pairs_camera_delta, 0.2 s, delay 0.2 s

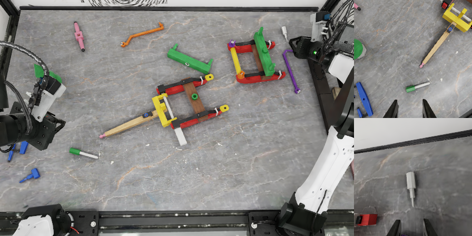R 405 -259 984, -31 -48 82, 94 -2 35, 26. L -284 7 677, 26 -11 96, 86 49 -17, 27. Camera 853, 2 -36 -93

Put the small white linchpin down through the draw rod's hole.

R: position x=+0 y=-29 z=+6 rotation rx=+5.6 ry=-1.7 rz=-2.9 grip=-1 | L: position x=+0 y=+0 z=+0 grip=-1
